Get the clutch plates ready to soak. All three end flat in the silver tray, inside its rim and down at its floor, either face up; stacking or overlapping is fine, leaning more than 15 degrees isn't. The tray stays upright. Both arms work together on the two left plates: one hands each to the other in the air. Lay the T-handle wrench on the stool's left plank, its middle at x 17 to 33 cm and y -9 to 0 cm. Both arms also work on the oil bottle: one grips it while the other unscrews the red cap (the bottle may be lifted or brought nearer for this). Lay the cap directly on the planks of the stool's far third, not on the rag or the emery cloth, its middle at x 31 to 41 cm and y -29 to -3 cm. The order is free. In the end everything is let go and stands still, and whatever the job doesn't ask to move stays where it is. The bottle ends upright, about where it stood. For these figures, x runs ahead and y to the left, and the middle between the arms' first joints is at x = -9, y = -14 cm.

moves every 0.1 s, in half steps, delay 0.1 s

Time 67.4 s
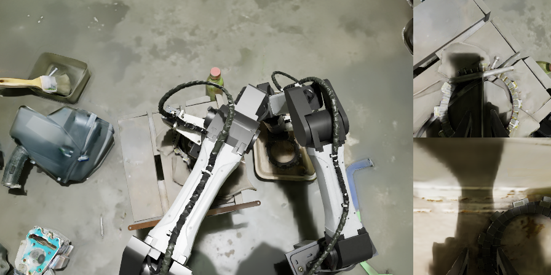C574 R568769336538593499502497400033 L496681307460588525544494590023

L495540504493500503500
L496536502493500503500
L496532502493500503500
L496530502492500504500
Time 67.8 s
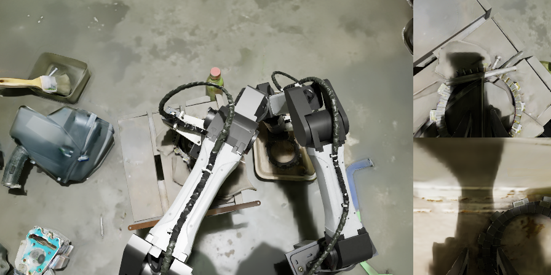C574 R568769336538593499502497400033 L496683307461588525543494590023

L494530501492500504500
L494528501493500503500
L496520502
L496516502
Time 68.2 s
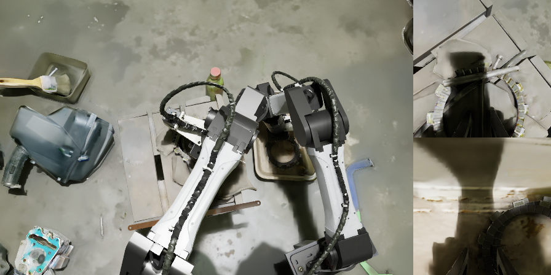C574 R568769336538593499502497400033 L496684307460588524543495590023

L496516502
L500500500500500500500
L500500500
hold
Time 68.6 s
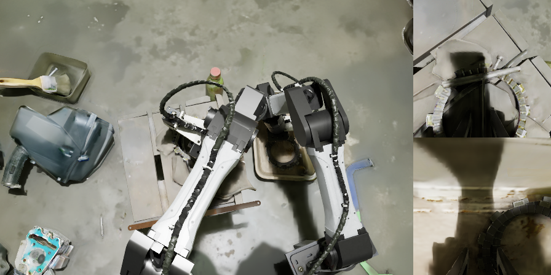C574 R568769336538593499502497400033 L495685307460588524543496590023

hold
R499490502500500500505 L500500500500500500477
R499478502500500500505 L500500500500500500477
R497452505500498500500 L503500499500500500492
R493424510500496500500 L506500499
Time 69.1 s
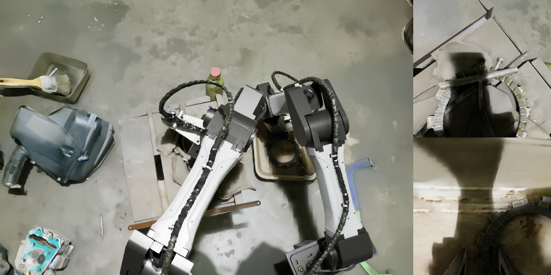C574 R568769335538592498502497400037 L495685308459588524543496590002

R488400514501490503500 L504500498
R484388516501486503500 L504500498
R484390509498484503500 L504500498
R491424499496486502500 L504500498
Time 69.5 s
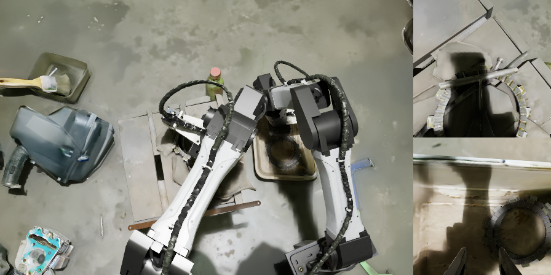C574 R566756339537593501505499400037 L495685308459588524543496590002

R489430491493482503500 L503494499
R487426487491476503500 L503486499502500497499
R479412488489472505500 L502480501
R479422498494476506500 L503480499
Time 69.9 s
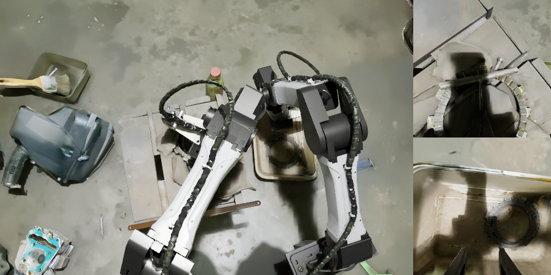C574 R565745339536593502513497401037 L495685308459588524543496590002

R475410498496468507500 L494460501506506494499
R471400490493458507500 L484438502507508493499
R464388485490448508500 L463420502508520488499
R459380489492444509500 L444402501508528484499
